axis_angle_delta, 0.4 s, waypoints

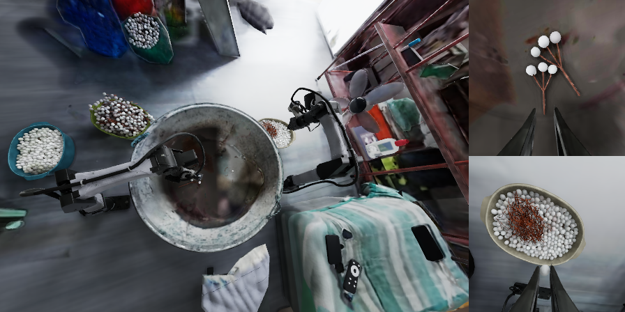R 323 -487 197, 16 4 -99, 22 -98 0, 13. L 109 123 133, -6 -3 -100, -93 35 4, 24. Camera 0 0 850, 24 -21 -95, -10 -98 19

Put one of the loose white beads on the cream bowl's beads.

right position: 0.9 -4.0 -6.3; rotation: -0.05 0.53 -0.85 13.8; gripper: 0.6
left position: 0.0 0.0 0.0; rotation: 0.01 0.00 -1.00 0.1; gripper: 2.4
